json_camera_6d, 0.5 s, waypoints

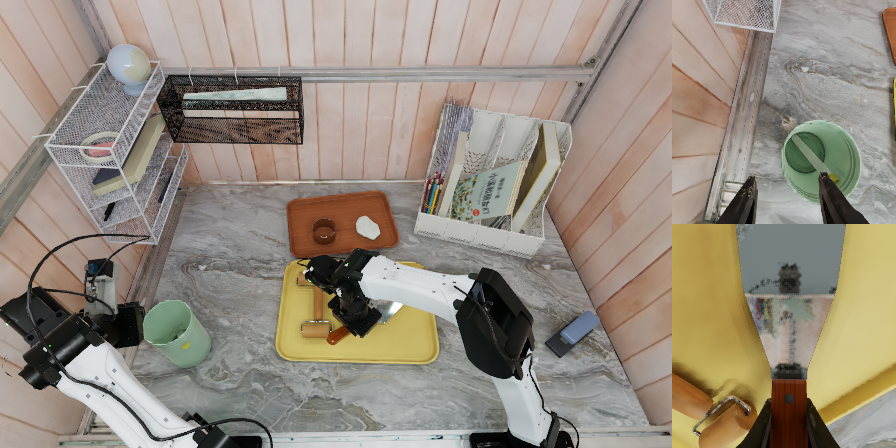R 43 230 875, 5 58 81, 71 56 -44, 21. L -380 165 702, -10 -6 99, 99 -11 9, 44. Camera 880, 0 -63 -78
{"right": {"position": [0.043, 0.230, 0.875], "rotation": [0.707, -0.594, 0.383, 0.705, 0.558, -0.437], "gripper": 0.021}, "left": {"position": [-0.380, 0.165, 0.702], "rotation": [-0.107, -0.992, -0.072, 0.989, -0.114, 0.095], "gripper": 0.044}}

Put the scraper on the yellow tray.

{"right": {"position": [0.041, 0.232, 0.874], "rotation": [0.700, -0.600, 0.387, 0.712, 0.552, -0.433], "gripper": 0.046}, "left": {"position": [-0.381, 0.165, 0.702], "rotation": [-0.108, -0.992, -0.071, 0.988, -0.115, 0.099], "gripper": 0.045}}
